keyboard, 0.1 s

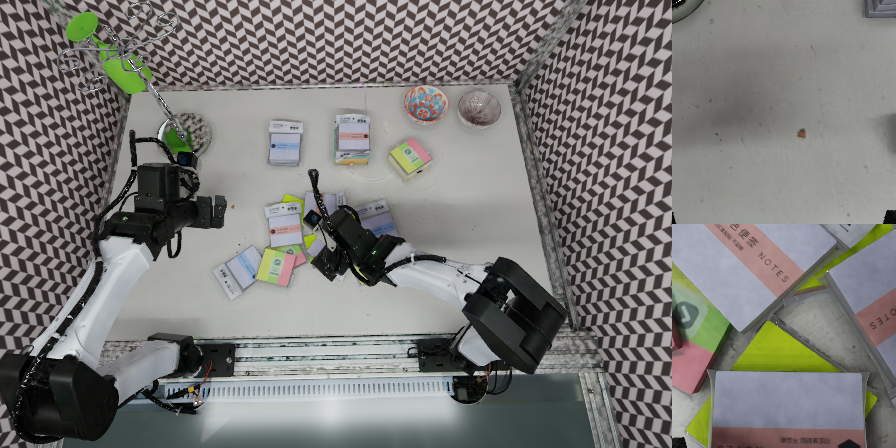R -20 847 247, -44 83 34, 60 0 80, 94. L -297 754 318, 6 83 55, 99 0 -11, 94. Camera 891, 0 94 34, 100 0 0

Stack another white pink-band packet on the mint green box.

-
